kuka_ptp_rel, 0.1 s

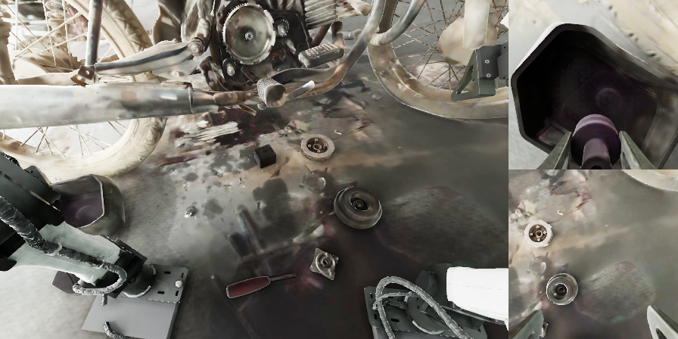R joints -13 77 99 -84 -7 -11, 275 -334 322, 48 1 -88, 0 -100 -1, 94. L joints 67 77 54 -49 6 15, 127 547 117, 21 24 -95, 78 -63 1, 44. Camera -76 0 550, 60 11 -79, 11 -99 -5

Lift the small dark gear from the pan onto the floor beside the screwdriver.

L: PTP_REL {A1 3.75, A2 0.76, A3 1.55, A4 -0.87, A5 1.75, A6 5.45}
L: GRIP(0.0)
